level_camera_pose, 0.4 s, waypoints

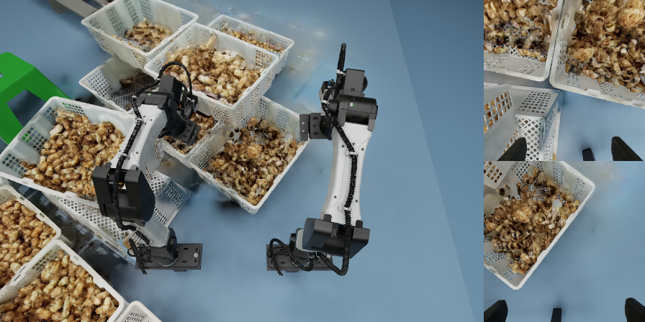R 210 629 455, -2 89 46, 100 2 1, 94. L -196 747 523, 10 96 27, 92 2 -40, 71. Camera 1124, -1 87 50, 100 1 0
R552657364498589546600502501094 L451687381510596527592502460071

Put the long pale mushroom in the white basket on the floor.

L415683363512595528594499465067
